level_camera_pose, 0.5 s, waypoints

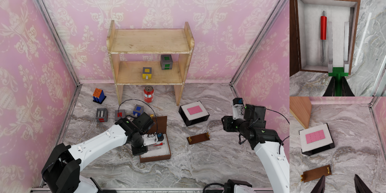R 399 684 416, 0 71 71, 100 1 -1, 49. L -14 771 311, 23 97 6, 20 2 -98, 12. Camera 883, 0 77 64, 100 1 0
R600671354500571571600501499049 L497693328523597506520502402012

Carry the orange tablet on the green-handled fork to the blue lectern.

R600671354500571571600501499050 L504702330522597504514501401000
